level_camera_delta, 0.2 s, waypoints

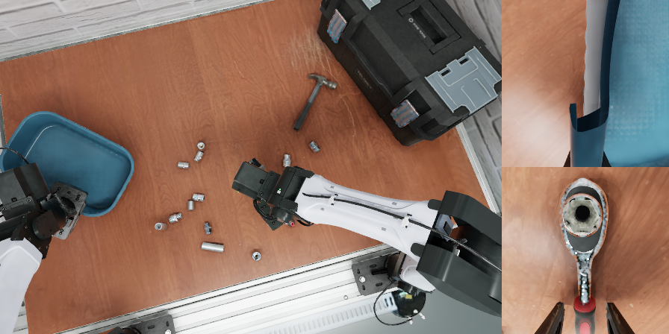R 69 750 63, 1 100 0, 79 -1 61, 41. L -390 716 72, -22 93 30, 46 -17 87, 3. Camera 768, 0 98 21, 100 0 0

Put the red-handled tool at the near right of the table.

R499500501500500501463 L500500499501500500497
